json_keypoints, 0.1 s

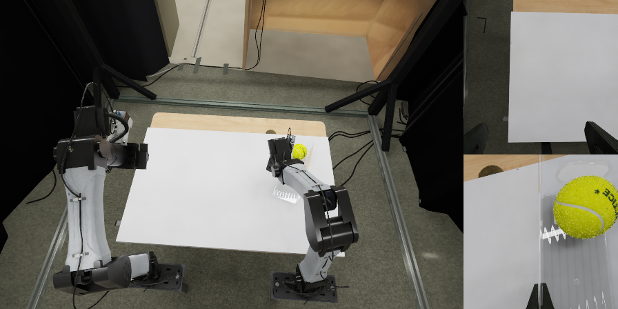R 423 -185 53, 56 -18 -81, -28 -96 2, 3. L 278 293 304, 47 -1 -88, 1 -100 1, 92. Camera -80 -20 962, 50 3 -86, 7 -100 0
{"right": {"points": [356.0, -164.1, 150.6, 425.8, -174.4, 52.9, 419.4, -196.2, 53.3]}, "left": {"points": [221.8, 293.9, 410.1, 278.8, 237.1, 304.8, 277.7, 349.3, 303.5]}}

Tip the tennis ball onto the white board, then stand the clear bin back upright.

{"right": {"points": [356.1, -164.1, 160.9, 425.7, -174.0, 63.1, 420.0, -193.2, 63.1]}, "left": {"points": [221.8, 293.9, 410.1, 278.9, 237.1, 304.9, 277.8, 349.3, 303.6]}}
